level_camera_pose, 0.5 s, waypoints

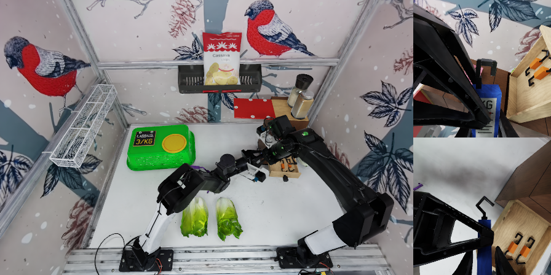R 255 662 471, -8 91 41, 87 -14 48, 26. L 243 680 489, 92 -18 35, 26 94 -21, 25. Camera 884, -1 75 66, 100 1 0
R564666368492591541587486548026 L561670372592482535526594479025

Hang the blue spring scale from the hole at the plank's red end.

R565660363493592539587486548026 L561670372592482534526594479000
